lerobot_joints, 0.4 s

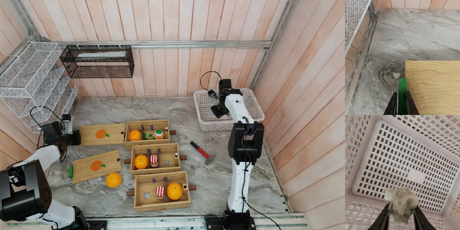R joints -2 128 116 -56 3 -31, 526 -335 107, 37 -7 -93, 42 -88 23, 34. L joints 20 88 47 1 12 11, 408 413 103, 77 6 -64, 6 -100 -2, 11. Camera -119 -62 882, 63 -1 -77, -2 -100 0
{"right_j1.pos": -1.9, "right_j2.pos": 128.2, "right_j3.pos": 116.4, "right_j4.pos": -56.0, "right_j5.pos": 3.4, "right_j6.pos": -30.7, "right_grip.pos": 36, "left_j1.pos": 19.6, "left_j2.pos": 88.5, "left_j3.pos": 47.4, "left_j4.pos": 0.9, "left_j5.pos": 11.8, "left_j6.pos": 10.8, "left_grip.pos": 11}

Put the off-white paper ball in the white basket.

{"right_j1.pos": -1.2, "right_j2.pos": 124.9, "right_j3.pos": 117.8, "right_j4.pos": -52.8, "right_j5.pos": 0.2, "right_j6.pos": -30.2, "right_grip.pos": 33, "left_j1.pos": 19.6, "left_j2.pos": 88.5, "left_j3.pos": 47.4, "left_j4.pos": 0.9, "left_j5.pos": 11.8, "left_j6.pos": 10.8, "left_grip.pos": 5}
